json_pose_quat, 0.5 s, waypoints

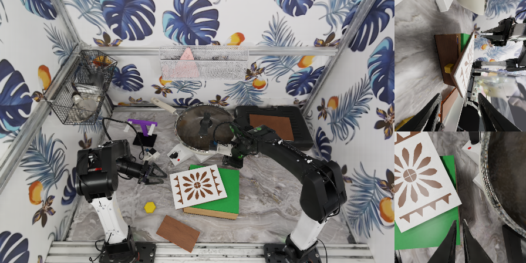R 322 -67 138, 7 42 -91, 98 -18 -1, 10. L 257 193 115, -15 -93 -34, -5 -33 94, 61. Camera -122 54 902, 62 0 -78, 0 -100 1
{"right": {"position": [0.322, -0.067, 0.138], "rotation": [0.143, -0.751, -0.624, -0.164], "gripper": 0.010}, "left": {"position": [0.257, 0.193, 0.115], "rotation": [0.573, 0.815, -0.064, -0.050], "gripper": 0.061}}

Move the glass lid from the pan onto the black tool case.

{"right": {"position": [0.372, -0.043, 0.214], "rotation": [0.120, -0.851, -0.447, -0.247], "gripper": 0.032}, "left": {"position": [0.249, 0.138, 0.095], "rotation": [0.565, 0.808, -0.138, -0.096], "gripper": 0.060}}
